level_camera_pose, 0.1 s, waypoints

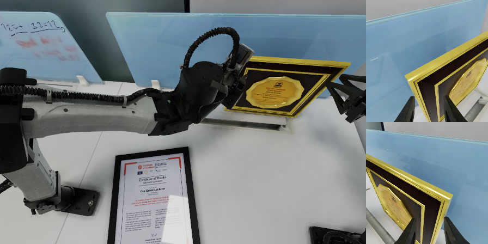R 357 349 296, -43 13 89, 89 -10 44, 37. L 119 344 339, 66 18 73, 71 16 -68, 37. Camera 568, -6 87 50, 100 7 0
R589587324457513589589490544037 L530586335566518573571516432037

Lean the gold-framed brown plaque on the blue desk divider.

R582586322444509582581486557035 L535582329574511567565514425035
